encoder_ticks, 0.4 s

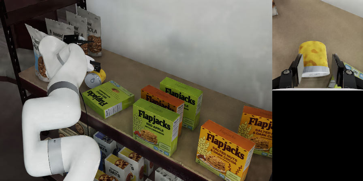R joints 49 33 -122 -37 56 39, 571 499 95, 74 9 -67, 29 -94 20, 51. Camera -213 -326 744, 66 50 -56, 60 -80 0
2611,2419,657,1623,2689,2491,51

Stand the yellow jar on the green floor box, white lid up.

2661,2371,746,1476,2718,2723,88
